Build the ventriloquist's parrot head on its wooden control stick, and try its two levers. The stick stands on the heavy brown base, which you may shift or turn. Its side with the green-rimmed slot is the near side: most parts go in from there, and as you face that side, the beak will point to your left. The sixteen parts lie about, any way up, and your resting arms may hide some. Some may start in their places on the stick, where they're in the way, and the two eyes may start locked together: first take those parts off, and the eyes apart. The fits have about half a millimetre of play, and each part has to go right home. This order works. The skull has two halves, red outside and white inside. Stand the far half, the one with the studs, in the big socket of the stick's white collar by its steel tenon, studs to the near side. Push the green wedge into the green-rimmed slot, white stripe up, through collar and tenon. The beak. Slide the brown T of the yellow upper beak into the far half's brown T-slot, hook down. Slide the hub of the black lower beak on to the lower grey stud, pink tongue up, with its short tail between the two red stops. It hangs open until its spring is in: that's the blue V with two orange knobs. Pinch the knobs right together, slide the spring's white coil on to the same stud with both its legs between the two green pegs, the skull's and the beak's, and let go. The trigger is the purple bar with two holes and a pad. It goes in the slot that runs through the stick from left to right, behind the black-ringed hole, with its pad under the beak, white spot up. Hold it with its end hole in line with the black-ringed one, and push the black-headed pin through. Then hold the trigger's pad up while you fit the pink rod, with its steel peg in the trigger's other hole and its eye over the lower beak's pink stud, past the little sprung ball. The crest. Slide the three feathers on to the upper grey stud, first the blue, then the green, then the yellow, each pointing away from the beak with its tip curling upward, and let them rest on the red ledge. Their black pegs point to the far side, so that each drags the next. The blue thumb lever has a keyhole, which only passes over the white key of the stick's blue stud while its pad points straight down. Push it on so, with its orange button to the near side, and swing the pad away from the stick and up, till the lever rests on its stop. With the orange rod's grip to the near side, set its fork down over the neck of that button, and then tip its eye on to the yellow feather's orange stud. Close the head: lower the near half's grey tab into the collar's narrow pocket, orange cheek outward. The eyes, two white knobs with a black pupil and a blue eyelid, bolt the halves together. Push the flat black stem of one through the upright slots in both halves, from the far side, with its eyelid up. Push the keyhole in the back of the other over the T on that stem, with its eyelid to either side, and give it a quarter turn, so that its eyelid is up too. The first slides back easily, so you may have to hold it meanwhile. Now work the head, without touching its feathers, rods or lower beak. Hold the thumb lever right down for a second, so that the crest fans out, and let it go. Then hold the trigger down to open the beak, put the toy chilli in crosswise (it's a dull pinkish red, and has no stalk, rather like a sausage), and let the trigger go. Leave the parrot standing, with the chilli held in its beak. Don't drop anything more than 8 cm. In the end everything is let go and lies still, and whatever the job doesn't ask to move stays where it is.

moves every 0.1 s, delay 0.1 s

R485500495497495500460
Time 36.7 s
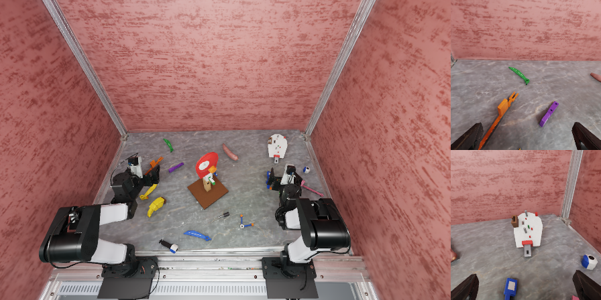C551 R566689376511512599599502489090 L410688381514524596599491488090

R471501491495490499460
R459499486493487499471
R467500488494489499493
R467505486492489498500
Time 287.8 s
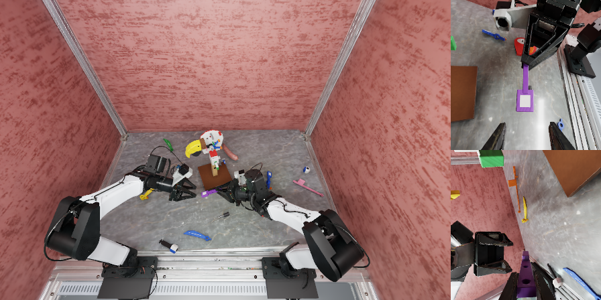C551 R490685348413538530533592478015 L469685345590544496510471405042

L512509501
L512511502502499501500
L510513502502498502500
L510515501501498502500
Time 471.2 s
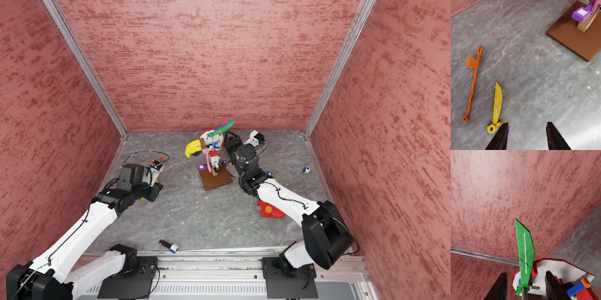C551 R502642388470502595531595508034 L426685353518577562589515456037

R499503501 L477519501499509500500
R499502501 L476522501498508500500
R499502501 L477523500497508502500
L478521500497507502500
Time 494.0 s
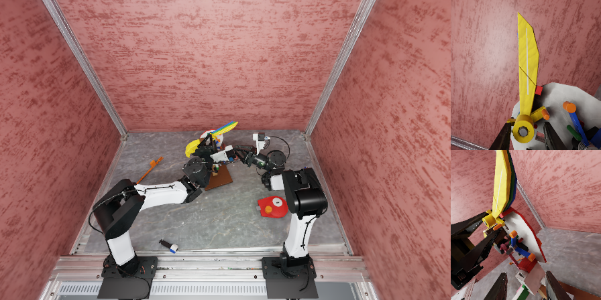C551 R509664388411485543530551580034 L485648390515485598528596511032

L501497497500502503500
L501497497500502503500
R504507500495500498492 L501499487500502503500
R508515499490500496492 L501500477500502503500
R512521498485500494500 L499502468500502503500
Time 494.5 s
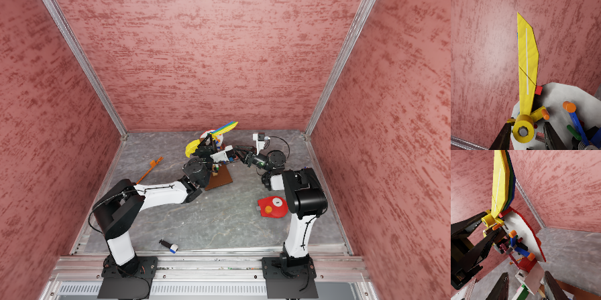C551 R510665389411486543531553579029 L485648390515485598527596511032

R514524497483500493500 L498502461500502503500
R513526495482500492500 L500497467
R512530493481499492500 L500492476
R512532491479499492500 L499491485503501499500
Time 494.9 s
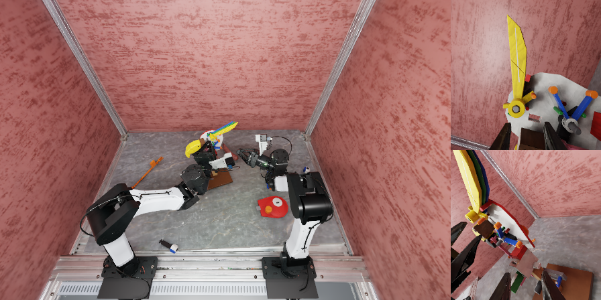C551 R514670389412498547536563569027 L484651383516488598524597508032

R513533491479499492500 L500493487
R517520494487500490500 L500494487
R521506497497501489500 L501494487
R519506494495500490500 L500494489
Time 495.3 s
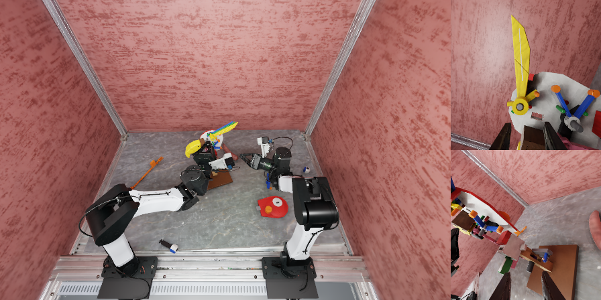C551 R518677388414512549542571557027 L483650383516487598524597509032

R514510491491499492500 L501494492
R509520487484498494500 L501496496
R508526485480498495500
R509527485478499495500 L501502500
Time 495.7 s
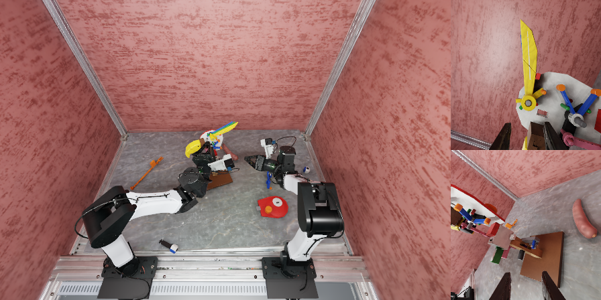C551 R523680386416523550549572549027 L483648380516485598525596511032

R510525485478499495500 L501502500
R516520486480500492500 L501502500
R522518488482501490500 L500502500
R527517490483501487500 L500502500
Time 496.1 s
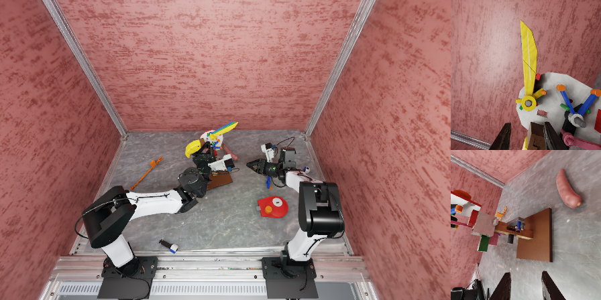C551 R528689382419540543555578530027 L483648380516485597525596511032

R528519490483501486500 L500502500
R527522490482500485500
R527527489480500486500
R528531487478500486500
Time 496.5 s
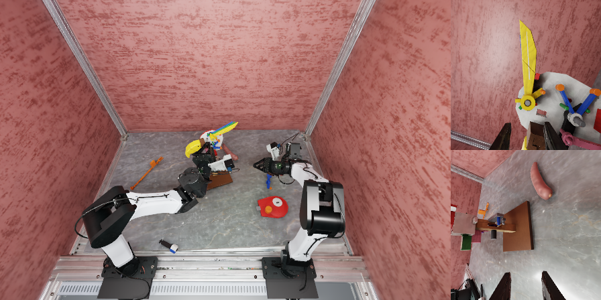C551 R536691382428557540567572518027 L483648380516485597525596511032

R529531487477500486500
R529529487477500486500
R529528487478500487500
R528528486477500487500
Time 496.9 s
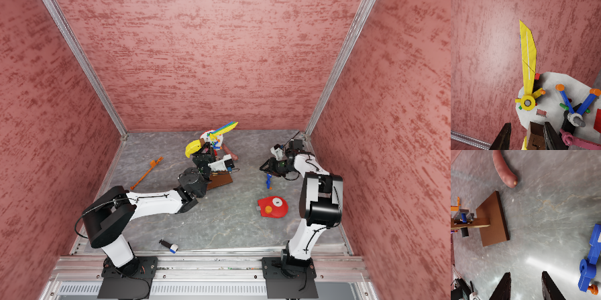C551 R544697381437571531576565505027 L483648380516485597525596511032

R528527485477501488500
R519521487482500492500
R516518490485500494500
R514515495487500496500
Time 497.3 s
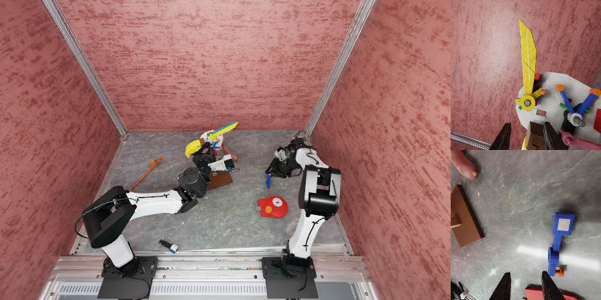C551 R553704380449584519584553492027 L483648380516485597525596511032

R514514500489500497500
R509511499491500498500
R507510496491500499500
R505509496492500500500
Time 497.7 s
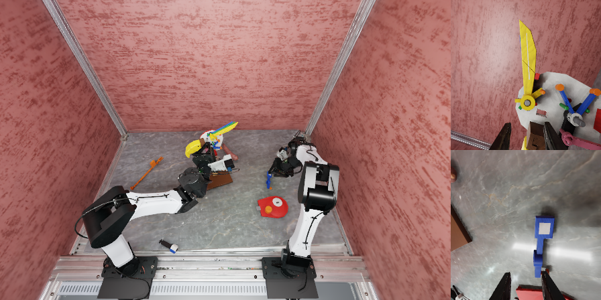C551 R557707382454588513587547487027 L483648380516485598525596511032

R505510498492500500500
R506511498492501500500
R506511498492501500500
R506511498492501500500
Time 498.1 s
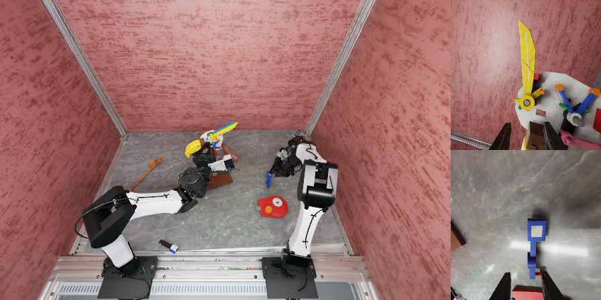C551 R559708382457590510588544485027 L483649380516485598525596510032

R504509497492501501500
R502507496493501502500
R500506494494501503500
R499505494495501503500
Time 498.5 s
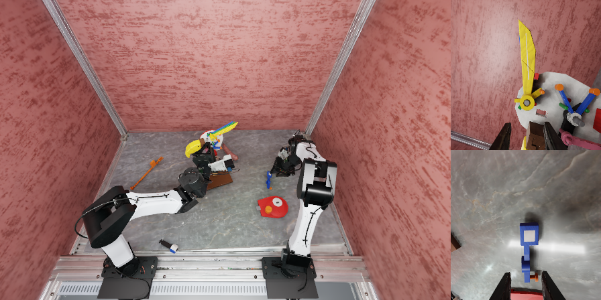C551 R561710384459591508589542484027 L483649380516485598525596510032

R499505494495501503500
R499505494495501503500
R499504495495501503500
R498502497497500502500
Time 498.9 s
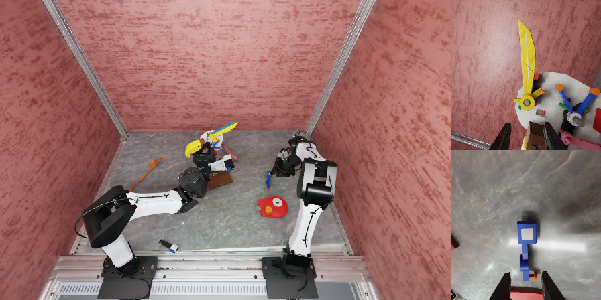C551 R561710383459591506589542483027 L483649380516485598525596510032

R498500499
R497498500
R497498501
R498498501
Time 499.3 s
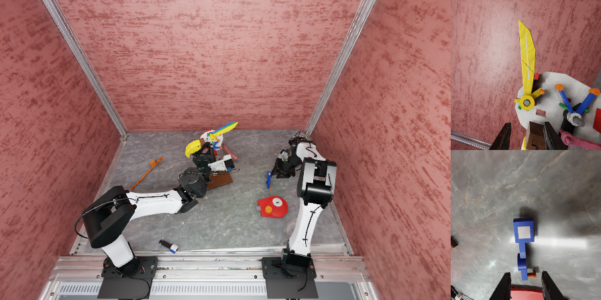C551 R561711382458591504589542481027 L483649380516485598525596510032

R499499501
hold
hold
hold
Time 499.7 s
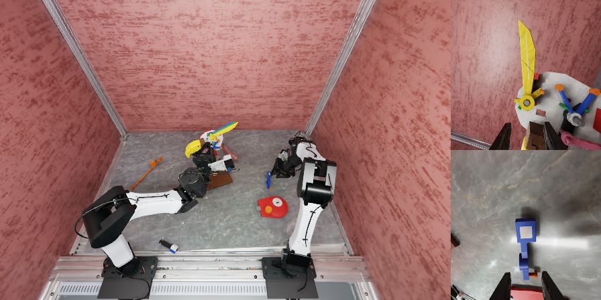C551 R561711382457590504588543481027 L483649380516485598525596510032

R494507501501499501500
R489513502501498501500
R489515502
R489519500
R489520499
R490519499500499501500
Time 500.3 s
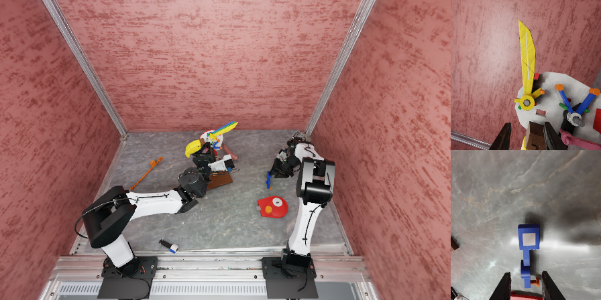C551 R559713383456590505588544483027 L483649380516485598525596510032

R492516499
R493514499
R493514499
R491515498
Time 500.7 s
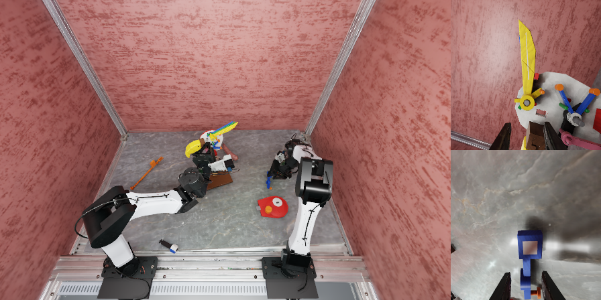C551 R558716383456589506588545484027 L483649380516485598525596510032

R491516497
R492514497
R494511497
R496509497
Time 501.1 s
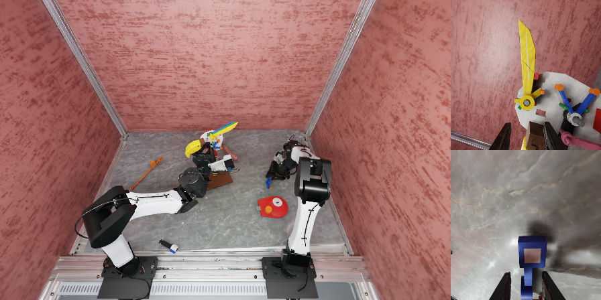C551 R556719383456589506588545484027 L483649380516485598525596510032

R496508497
R496508496
R496507496
R497504498
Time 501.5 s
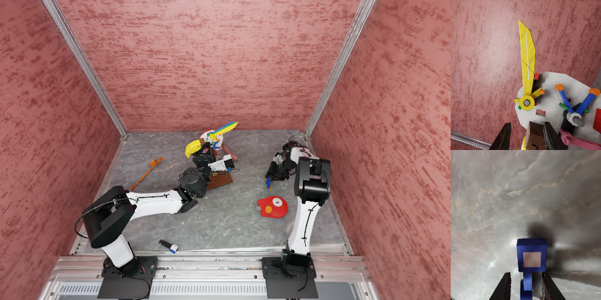C551 R556720383456589505588545484027 L483649380516485598525596510032

hold
hold
R500501500500500500474
R500501500500500500474
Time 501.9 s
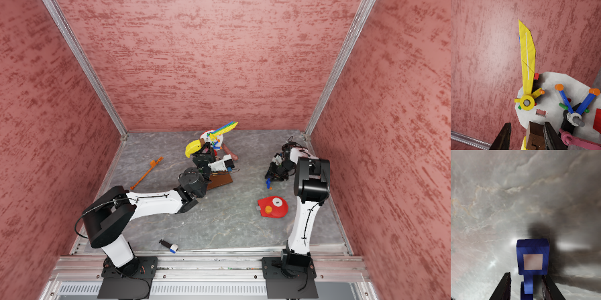C551 R555721383455589505588545483019 L483649380516485598525596510032

R501500499500500500490
R501500499499500499494
R501500499500500499494
R501500499500500499494
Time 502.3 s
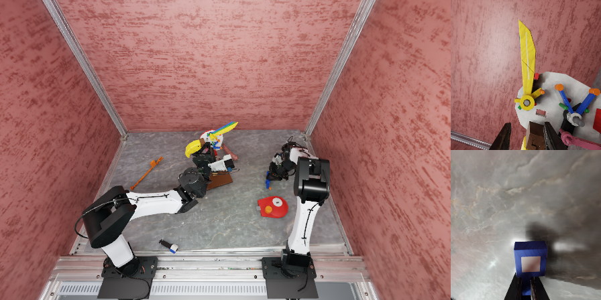C551 R555721383455589505588545483007 L483649380516485598525596510032

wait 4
R499487498501499498494 L501502503497503499511
R498474497503498497494 L502503506495507497511
R496465498509497493494 L505504506493510496506
R496455502516496489494 L507502506492512495500
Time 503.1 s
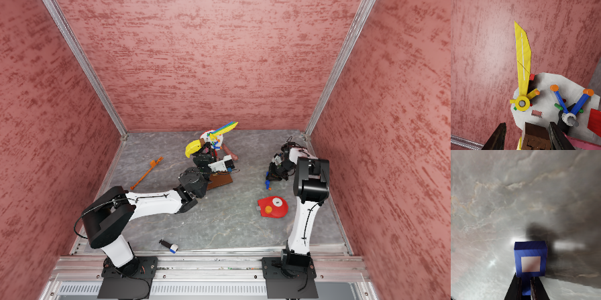C551 R554720382456590504588544484007 L484650380519488597526596507042

R497455506520496488494 L507502506491512495500
R498462511521497488494 L508503505490513494500
R500470512519498489494 L509501505490513494500
R500475511518499490494 L509499504490513493500
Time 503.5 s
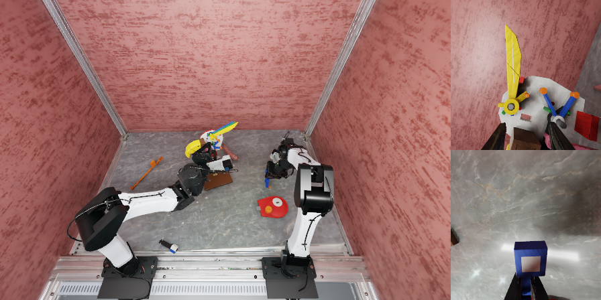C551 R552710380465593514593536494007 L485653381528497596530595495042

R495468507520498488494 L508497503490512492500
R490460503524497487494 L507497502490512492500
R487454500526496485494 L507497502489511492500
R487452501528496485494 L506497502489511492500
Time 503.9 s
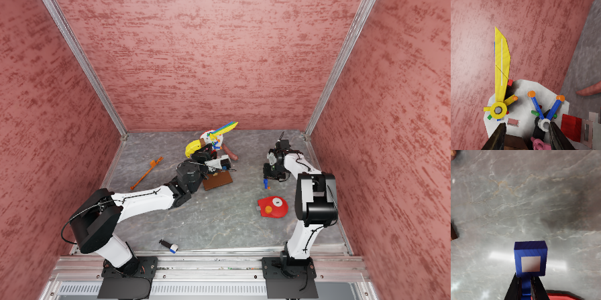C551 R548706376474593525597526504007 L486656381537505593534592481042

R489454502528497485494 L504495501486511489500
R489456501527498485494 L501493500484511486500
R489456502527498485494 L499491499481510483500
R488454502528498486494 L499491498480510482500
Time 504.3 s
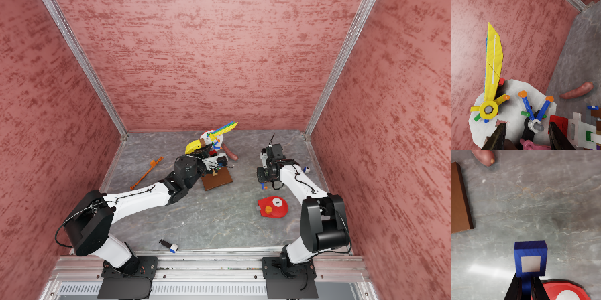C551 R541696371484589542598510516007 L486657382545515588540585465042

R488453503528499487494 L499493496478509483500
R488452502529499487494 L498495494477509483500
R487451503530499487494 L497495493477508484500
R487451503530499488494 L496495492476507484500
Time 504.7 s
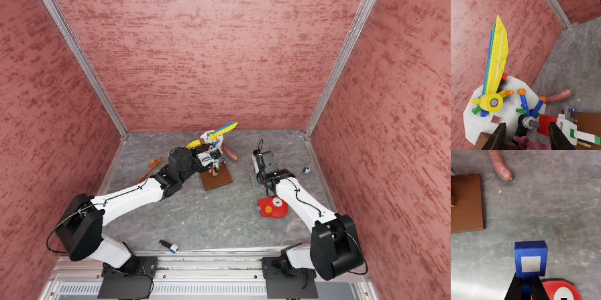C551 R535688367491580559597492524007 L485656381554524581549569446042

R486449503530499488494 L495495491476506484500
R485448503531499489494 L494495490475505484500
R484447502531499490494 L493495489475504485500
R483446501531500491494 L494493488475504485500
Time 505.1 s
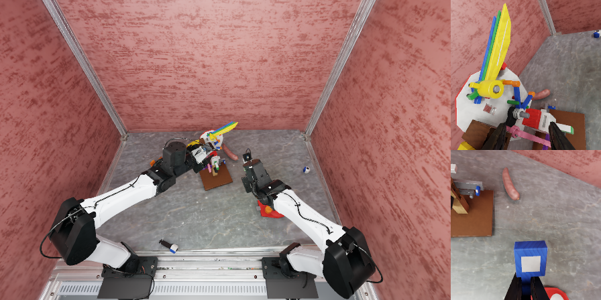C551 R528681364495569572593477529007 L483657379560533573555549433042

R482445501531500493494 L494491486476503485500
R481444500531500494494 L494490485476503486500
R481444498531500495494 L494489483475503486500
R480442497531499497494 L494488483475502486500
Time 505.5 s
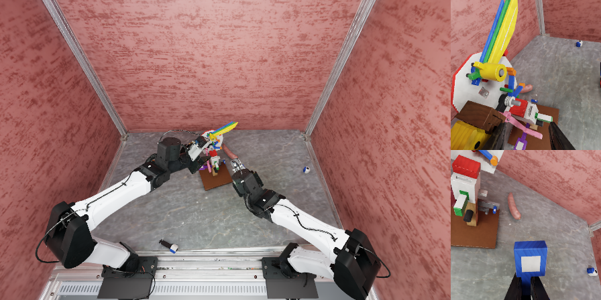C551 R518672360495549587585457530007 L480657375566542562560521423042

R480441496531499498494 L494488482475502486500
R480440495531499500494 L494488481475501486500
R480440494530499501494 L494487480475501487500
R480440493530498501494 L494486480475501487500
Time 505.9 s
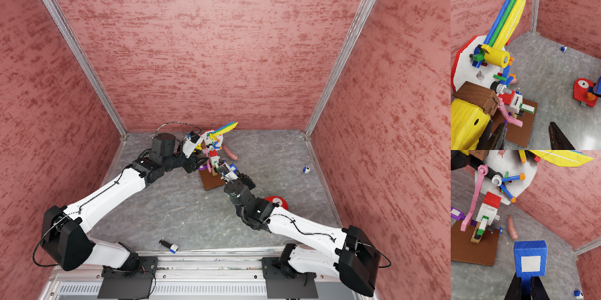C551 R509664357489529595578443526007 L478656371571548552562494422042

R480442492529498501494 L494484479475501487500
R479445490529497500494 L494484478474500487500
R479448489528496498494 L494484477474500487500
R480448488528496498494 L495483476474500488500
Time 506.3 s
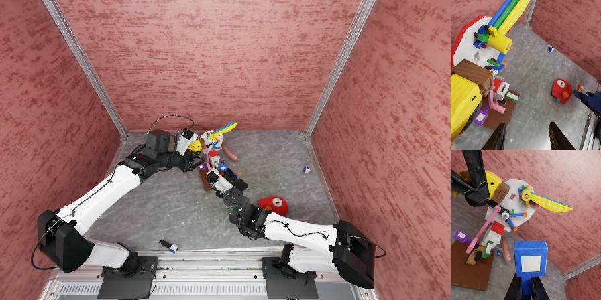C551 R500655354482508598571433519007 L476654366575551542562469428042

R485456490524497497494 L494482476474500488500
R489464492520498495494 L494481476475500488500
R491472494516498494494 L494481476475499488500
R490477494514498493494 L494480475474499488500
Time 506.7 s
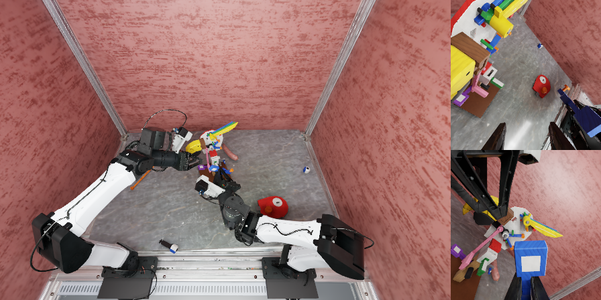C551 R494650351476494597563423510007 L474651361578553533560449439042

R488481494512498492494 L495478475474499489500
R487483494512497492494 L495477475474499489500
R487483495512497492494 L495477474474499489500
R488482495512497493494 L494478474474499489500
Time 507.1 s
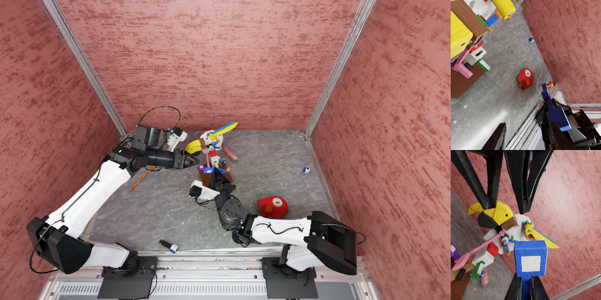C551 R489650350472489595549413504007 L472647355583552522556428459042

R492482496510498497494 L495477475475498489500
R496480496507498502494 L495477478478498490500
R500479497506499505494 L497479482483499491500
R501480498505499506494 L499480487486498492500
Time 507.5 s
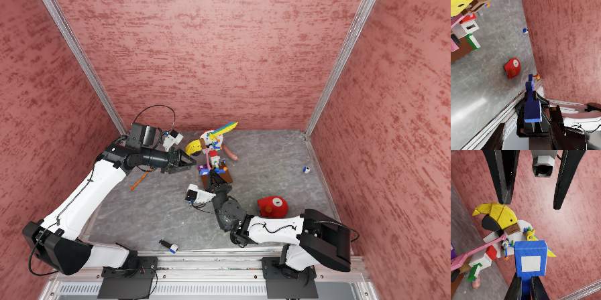C551 R486651349469487594540408500007 L471643349586549514551417479042

R501480498504499507494 L501481490489498493500
R501481498504499507494 L501482493492498494500
R501483499503499507494 L504484493494499495500
R501485499503499506494 L506486493495501495500
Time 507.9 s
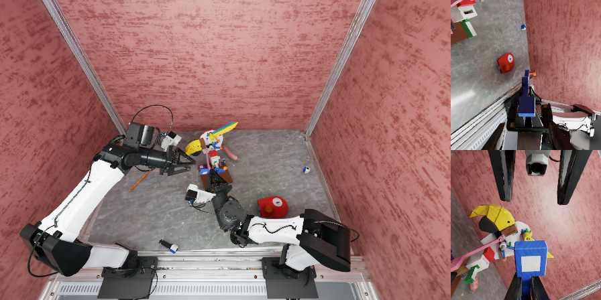C551 R486649349469484594541409498007 L471641348587548512549413492042

R501488499502500504494 L508488492495501495500
R501491500501500503494 L510488493496502495500
R500493500 L508489494498502495500
R501495500 L505489496500502495500
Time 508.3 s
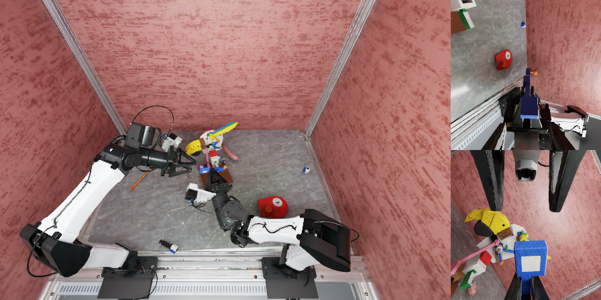C551 R486647349469482593544410497007 L472640346588547510547412499042

R501497500 L503490497501502496500
L502491497501503496500
L502492497501503497500
R500502501 L502493497501503497500
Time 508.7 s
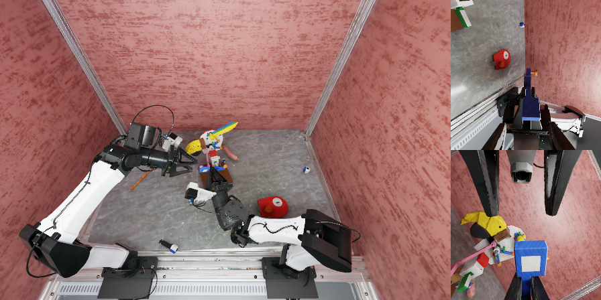C551 R486645349469481593546411497007 L473639346588546511546411500042

R500502501 L502493498502503498500
R500502501 L501494499502502498500
R500502500 L501495500
L500496500
